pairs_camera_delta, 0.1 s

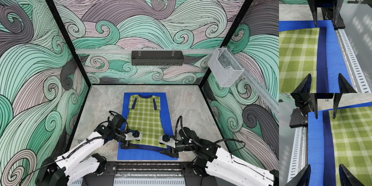R 126 315 699, -83 30 47, 15 -69 71, 50. L -13 299 714, 81 50 31, -15 69 -71, 47. Camera 899, 0 -65 -76

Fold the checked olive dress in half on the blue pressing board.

R: position x=+5 y=+15 z=+13 rotation rx=-0.1 ry=+0.4 rz=-0.1 grip=-1 | L: position x=+0 y=+17 z=+10 rotation rx=-0.1 ry=-1.6 rz=-1.8
